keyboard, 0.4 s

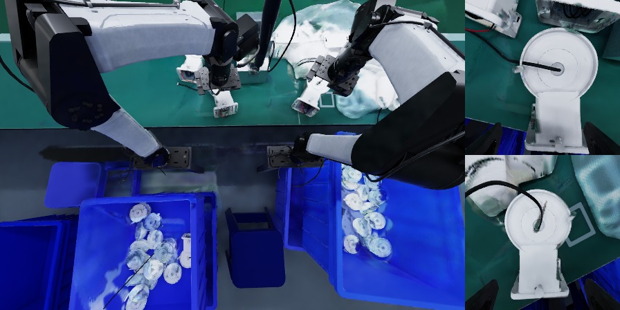R 316 464 326, 13 97 21, 86 0 -50, 91. L -48 476 316, -13 97 19, 97 8 22, 86. Camera 961, 1 98 17, 100 -1 0

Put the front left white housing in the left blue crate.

R> r1 x1 L> f1
